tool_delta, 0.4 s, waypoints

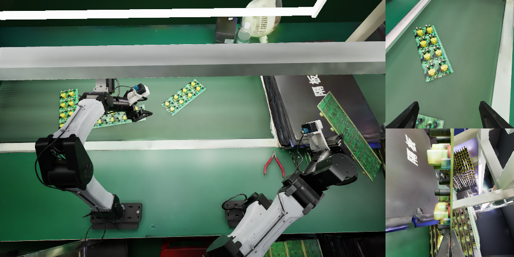R 454 554 207, 70 14 70, 35 -92 -17, 3. L -197 718 414, 71 64 30, 37 2 -93, 77. Camera 859, 0 92 40, 100 0 0

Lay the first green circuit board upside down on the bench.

R447514506490482500497 L468494491495487500501
